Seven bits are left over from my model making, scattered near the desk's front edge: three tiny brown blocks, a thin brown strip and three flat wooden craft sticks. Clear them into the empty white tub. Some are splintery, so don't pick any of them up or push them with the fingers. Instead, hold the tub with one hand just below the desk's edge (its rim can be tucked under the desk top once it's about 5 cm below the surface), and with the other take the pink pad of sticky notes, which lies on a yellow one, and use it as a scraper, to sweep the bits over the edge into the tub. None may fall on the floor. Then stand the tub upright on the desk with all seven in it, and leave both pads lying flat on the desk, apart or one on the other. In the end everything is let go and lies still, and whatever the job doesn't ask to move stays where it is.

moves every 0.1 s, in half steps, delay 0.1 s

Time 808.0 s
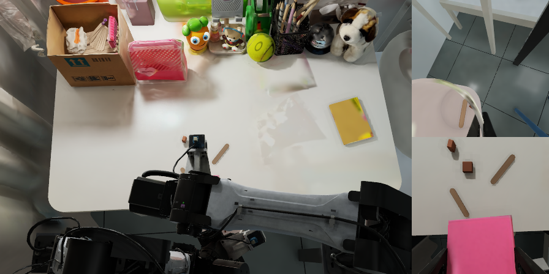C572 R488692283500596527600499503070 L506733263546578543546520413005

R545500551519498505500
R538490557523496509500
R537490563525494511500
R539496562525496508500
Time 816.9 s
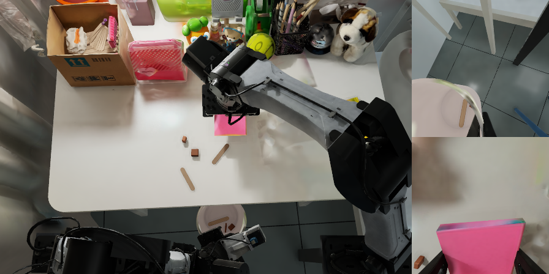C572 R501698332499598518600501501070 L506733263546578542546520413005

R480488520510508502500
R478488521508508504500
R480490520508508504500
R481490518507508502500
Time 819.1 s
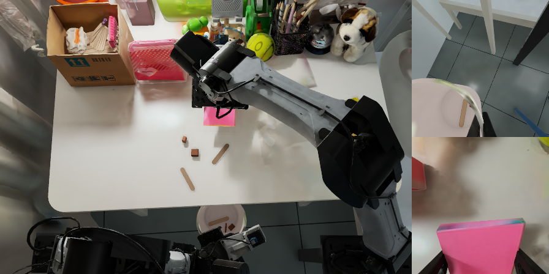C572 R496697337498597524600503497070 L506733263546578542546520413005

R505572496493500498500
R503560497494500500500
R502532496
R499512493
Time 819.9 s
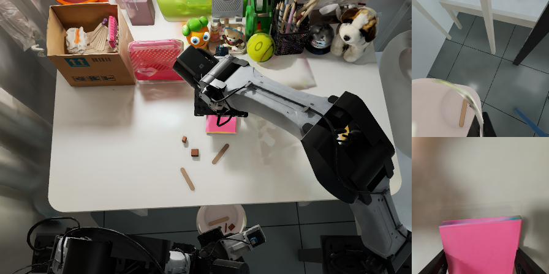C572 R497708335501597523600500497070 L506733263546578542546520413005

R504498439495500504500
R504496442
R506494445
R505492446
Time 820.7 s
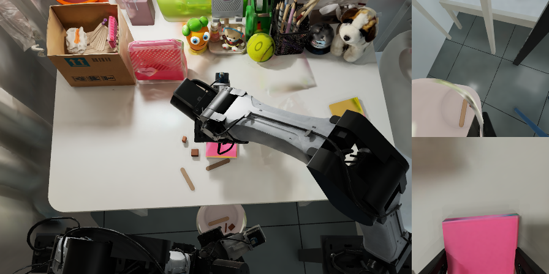C572 R497710321500597522600500497070 L506733263546578542546520413005

R509490448
R507490447
R509492445
R507492447
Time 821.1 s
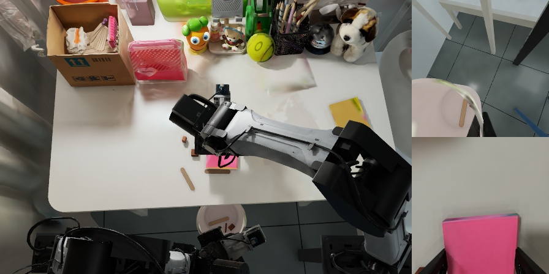C572 R497710314500597523600500498070 L506733263546578542546520413005

R509494445
R510494447
R511494444
R511496444494502502500
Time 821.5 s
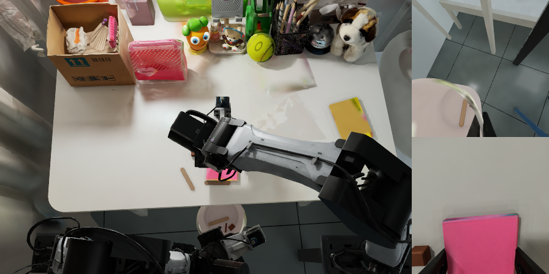C572 R497710307500597524600501498070 L506733263546578542546520413005

R511496444494502502500
R512496446494502502500
R512496443494502502500
R514498442494502502500
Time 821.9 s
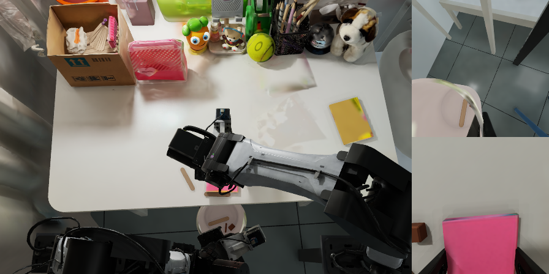C572 R497710301500597524600501498070 L506733263546578542546520413005

R514498442494502502500
R514498442494502502500
R514500449494504502500
R514500454494504502500
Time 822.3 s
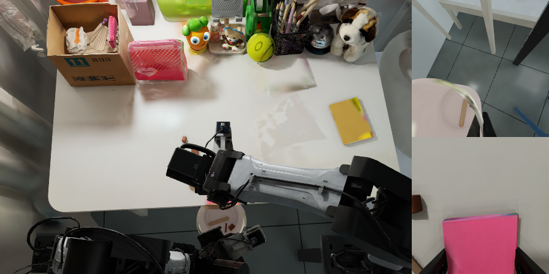C572 R498710294500597525600501498070 L506733263546578542546520413005

R513484466488504502500
R512468471483502501500
R498432470476498499500
R483394467473494499500
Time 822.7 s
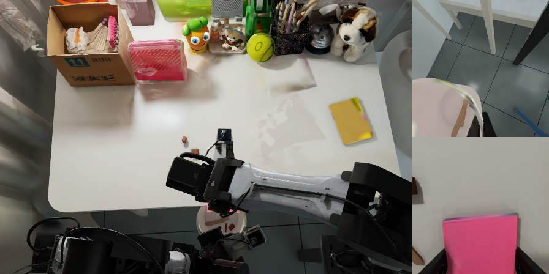C572 R498709290500598522600500498070 L506733263546578542546520413005

R463366463477490501500
R466366453479488494500
R485398448481486487500
R502434449483488480500
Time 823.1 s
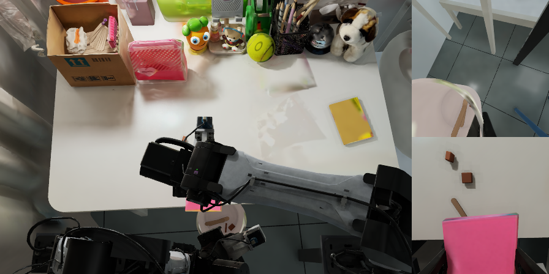C572 R486688288493598516600507501070 L506733263546578542546520413005

R526480463485492479500
R533500475486496480500
R531504481490498488500
R521502488492498491500
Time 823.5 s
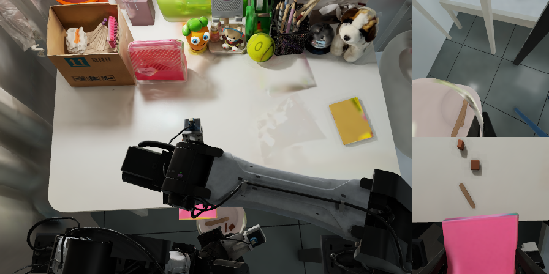C572 R486682284498599513600501504070 L506733263546578542546520413005

R514500488493498495500
R512500490493498495500
R509500492495498497500
R506500495
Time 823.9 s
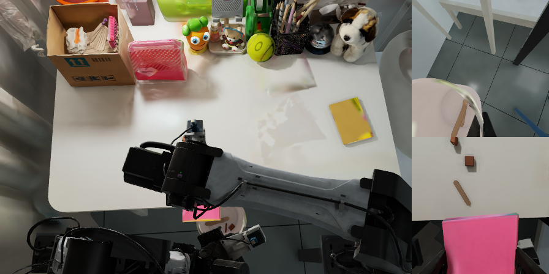C572 R487683283500599511600499504070 L506733263546578542546520413005

R503498497
hold
hold
hold
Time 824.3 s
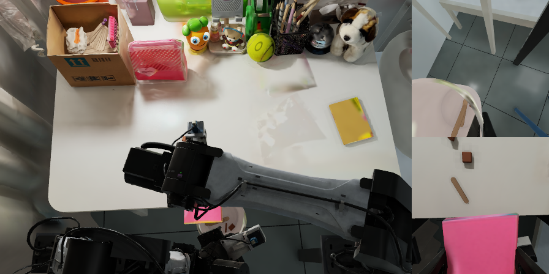C572 R488683282501600509600498505070 L506733263546578542546520413005

hold
R497504521504502502500 L492500499
R494508539510506502500 L483500499
R492514565515508503500 L466500497
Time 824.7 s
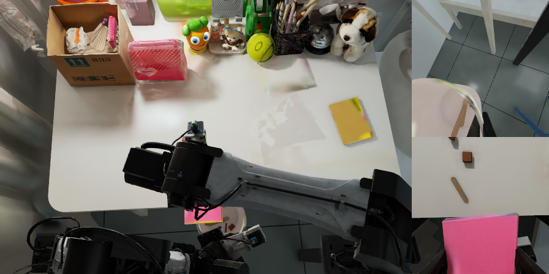C572 R488683282501600509600498505070 L506733263546578543546520413005

R487522590520512502500 L461496497
R485526604525514502500 L462490495498498494500
R484518581521510503500 L482486497498498491500
R483514579524510503500 L482486497498498491500
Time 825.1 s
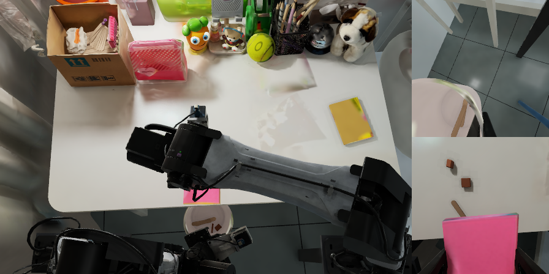C572 R487686293502599514600498499070 L497735262543580542544522413005

R481512586524510503500 L478488495498498491500
R478518602527512504500 L465490496498498491500
R485516588523510502500 L475490498499498493500
R487516587524512501500 L477490498499496490500
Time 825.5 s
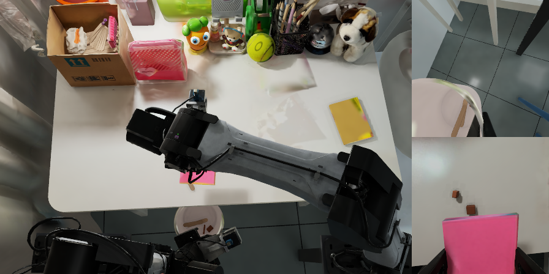C572 R485689304502598522600499494070 L491734262543580541544521413005

R484512589527512501500 L479488500499496490500
R481516602530514501500 L470488499499496490500
R487514587524512501500 L477488501501496492500
R491514591526512499500 L488488502501496492500
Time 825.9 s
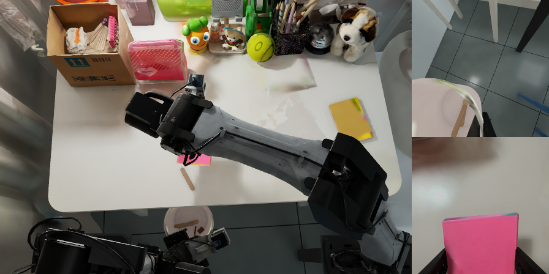C572 R484692315504595530599499488070 L486734261544580540543520412005

R489512593526512499500 L494490502502496490500
R487514605528514500500 L491490505504496492500
R491514586526512499500 L494490505502496493500
R495528578523510499500 L500490506502494493500
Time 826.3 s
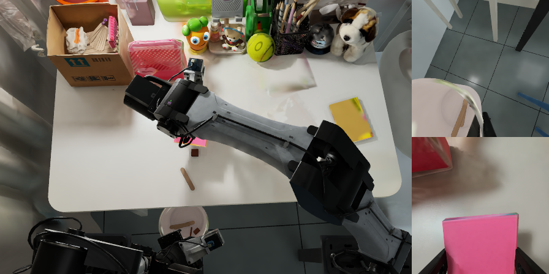C572 R482695326506593537599500483070 L483734261545580540543520412005

R494540573522510498500 L505490506502494493500
R492554562518508500500 L505492506503496495500
R496564551516506500500 L502492506503496495500
R500548534514504501500 L504492505503496495500
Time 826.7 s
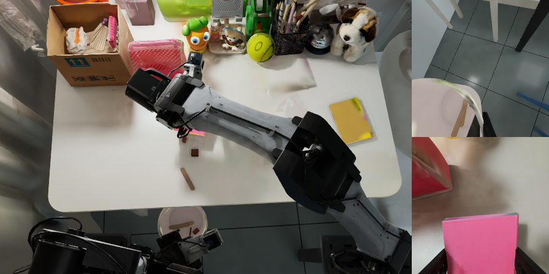C572 R482702334509590542598500480070 L483734261545580540544519412005

R499532524511502501500 L504492505503498495500
R499516514511502501500 L503494503
R500508506510504499500 L501496504
R501504492509504498500 L501498502
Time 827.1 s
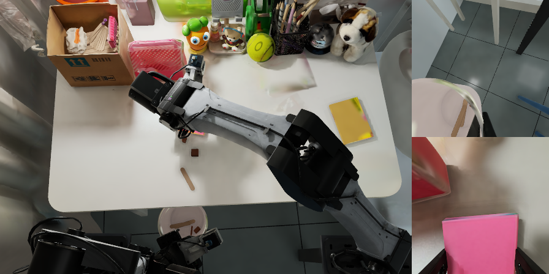C572 R481706335508590543598501480070 L483733261546578542546519413005

R500498482509504498500
R500498469509504498500
R498500457506504500500
R493502448
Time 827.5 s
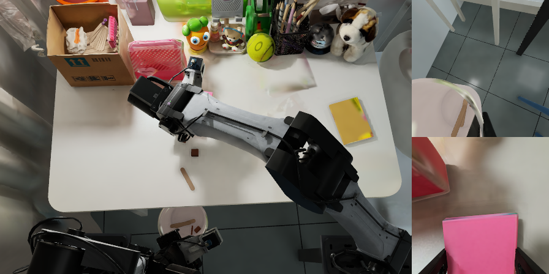C572 R481707334509588546598501479070 L483733261546578542546519413005

R493500448
R494498450
R496496451
R497492453504504502500
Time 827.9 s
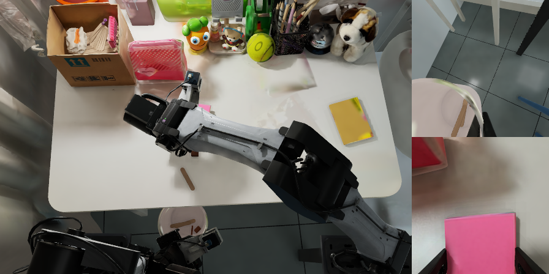C572 R480708326509589546598500480070 L483733261546578542546519413005

R497492453504504502500
R500490453504504502500
R501488452504506502500
R503488453504506502500
